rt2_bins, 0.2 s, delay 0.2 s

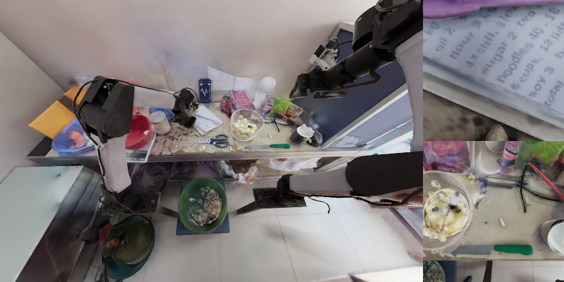R 279 -354 313, 51 0 -86, -1 -100 -1, 92. L 409 97 14, 29 -16 -94, -49 -87 0, 19. Camera -85 -1 555, 58 -4 -82, -4 -100 2

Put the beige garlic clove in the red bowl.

0 128 128 128 128 128 128 0 124 134 153 127 127 123 220
